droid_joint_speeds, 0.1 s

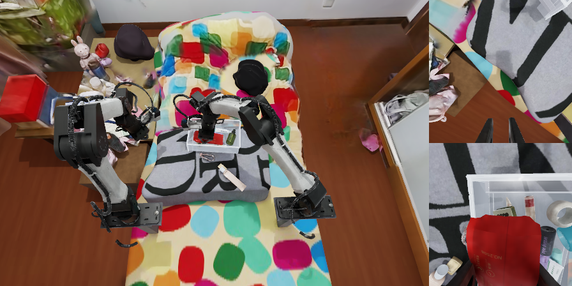R joints 42 151 117 -53 -10 -41, 357 46 93, -6 17 -98, 99 -12 -8, 54. L joints 3 104 59 -39 10 53, 326 300 174, 12 -16 -98, -77 -64 1, 16. Camera -174 21 996, 48 -2 -88, -4 -100 0

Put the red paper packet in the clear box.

[0.01, 0.10, -0.07, 0.14, 0.03, 0.01, 0.58, 0.00, 0.00, 0.00, 0.00, 0.00, 0.00, 0.83]
